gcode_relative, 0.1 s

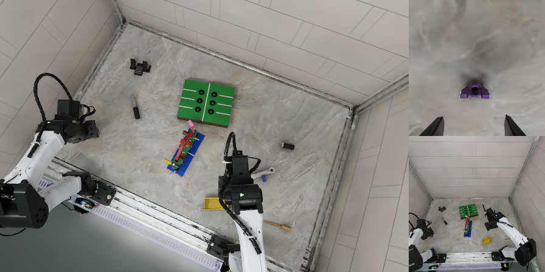R 215 -198 168, 16 5 -99, -34 94 0, 63. L 194 395 67, 20 16 -97, 61 -79 0, 53. Camera 128 -128 1012, 24 10 -97, 40 -92 0

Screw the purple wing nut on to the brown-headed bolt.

T1 G91 G1 X-0.1 Y-0.7 Z0.2 A-0.1 B0.0 C-0.3 S63.4
T2 G91 G1 X6.1 Y2.5 Z-4.4 A0.2 B-1.5 C-0.5 S54.5
